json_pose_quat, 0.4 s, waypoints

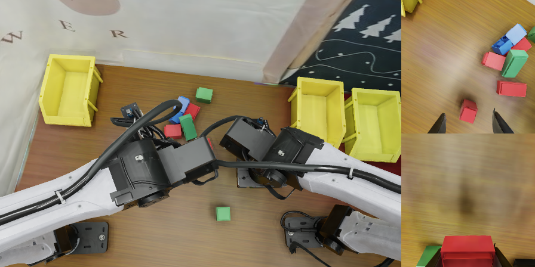R 128 -132 68, -1 4 -100, -1 -100 -4, 47. L 171 87 144, 42 13 -90, 37 -93 4, 45. Camera 49 -2 728, 27 -2 -96, -2 -100 1
{"right": {"position": [0.128, -0.132, 0.068], "rotation": [0.018, -1.000, 0.006, 0.004], "gripper": 0.047}, "left": {"position": [0.171, 0.087, 0.144], "rotation": [0.022, -0.956, -0.189, -0.222], "gripper": 0.045}}

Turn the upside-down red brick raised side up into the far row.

{"right": {"position": [0.131, -0.132, 0.054], "rotation": [0.000, -1.000, 0.001, 0.000], "gripper": 0.003}, "left": {"position": [0.170, 0.090, 0.134], "rotation": [0.063, -0.946, -0.182, -0.262]}}
